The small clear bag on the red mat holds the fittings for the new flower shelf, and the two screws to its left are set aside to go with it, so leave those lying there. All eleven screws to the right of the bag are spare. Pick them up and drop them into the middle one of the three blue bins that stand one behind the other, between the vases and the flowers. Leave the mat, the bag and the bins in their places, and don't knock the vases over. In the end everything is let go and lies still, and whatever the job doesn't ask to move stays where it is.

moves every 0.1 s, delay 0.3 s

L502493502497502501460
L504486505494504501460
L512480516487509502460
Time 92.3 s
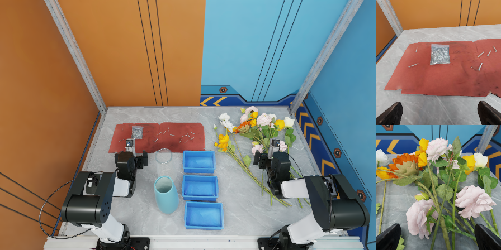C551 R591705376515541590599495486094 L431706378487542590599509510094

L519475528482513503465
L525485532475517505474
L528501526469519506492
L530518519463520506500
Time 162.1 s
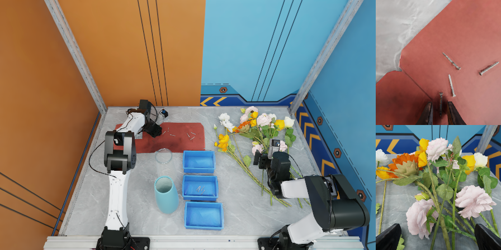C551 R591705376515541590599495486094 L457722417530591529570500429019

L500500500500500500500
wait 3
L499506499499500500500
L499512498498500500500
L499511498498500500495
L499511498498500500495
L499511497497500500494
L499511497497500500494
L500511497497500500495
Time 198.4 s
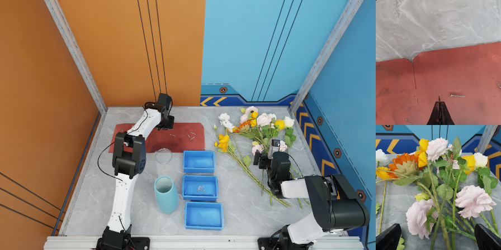C551 R591705376515541590599495486094 L468709418505591541599501486002

L502479501504500499500
L502479501504500499500
L502479501504500499500
L502479501504500499500
L502479501504500499500
L502480501504500499500
L501485501503500499500
L501493500
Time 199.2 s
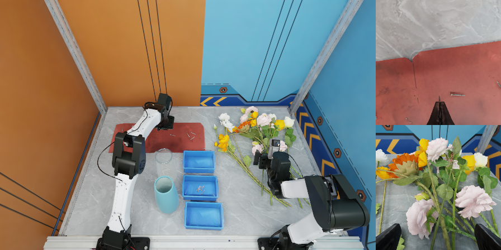C551 R591705376515541590599495486094 L468708418505591541599501486002

hold
L501502499
L501503499
L501502499
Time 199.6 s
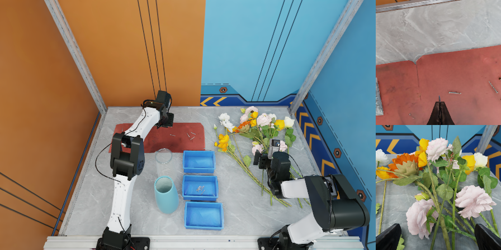C551 R591705376515541590599495486094 L468703418505589544599501486002

L507497491498502501500
L514491483496504501500
L530488465492510503500
L545486451489515504500
L554488439487519506500
L555492433485520507500
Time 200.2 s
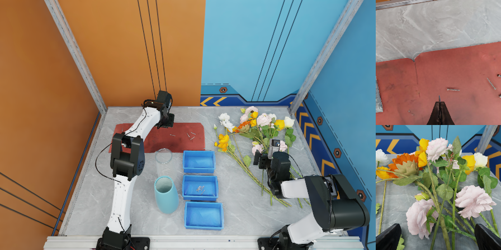C551 R591705376515541590599495486094 L469702416506591542599501485002

L550496430484518507500
L545499428483517508500
L541498428484515508500
L540496426485513507500
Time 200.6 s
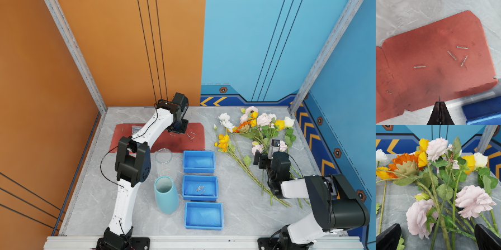C551 R591705376515541590599495486094 L487697399508595532594503466002

L537493425486511506500
L534492424487510506500
L526495420488508506500
L519501417488506506500
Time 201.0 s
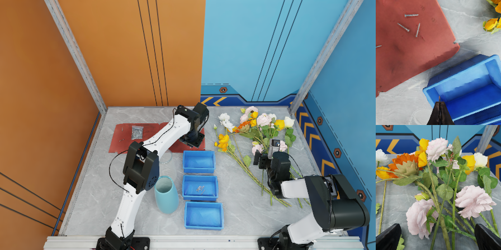C551 R591705376515541590599495486094 L503696377506598517586504449002

L502521422488504506500
L490538432489503506500
L485552456492501505500
L491557480495500503500
